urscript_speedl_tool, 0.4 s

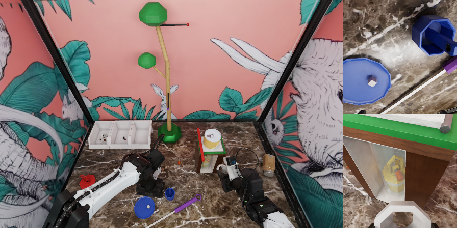R 227 740 361, -29 50 82, 94 -1 34, 45. L -84 777 272, 17 98 -9, 96 -19 -21, 62. Camera 882, -1 71 70, 100 1 0

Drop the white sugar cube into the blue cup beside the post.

speedl(in_tool([0.000, 0.000, 0.000, 0.00, 0.00, 0.00]), a=5) # right
rq_move(255) # right
speedl(in_tool([-0.082, -0.055, 0.027, 0.07, 0.38, 1.11]), a=5) # left
rq_move(83) # left
